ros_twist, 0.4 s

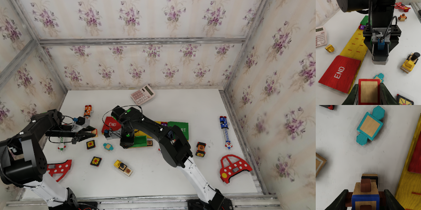R 307 101 52, -5 24 -97, 100 7 -4, 54. L 315 249 148, 21 -86 -47, -98 -19 -8, 31. Camera -126 -59 878, 65 -2 -76, -2 -100 1

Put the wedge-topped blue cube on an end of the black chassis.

right_twist: {linear: {x: 0.001, y: -0.001, z: 0.000}, angular: {x: 0.00, y: 0.00, z: 0.00}}
right_gripper: {position: 0.012}
left_twist: {linear: {x: 0.000, y: 0.000, z: 0.000}, angular: {x: 0.00, y: 0.00, z: 0.00}}
left_gripper: {position: 0.000}
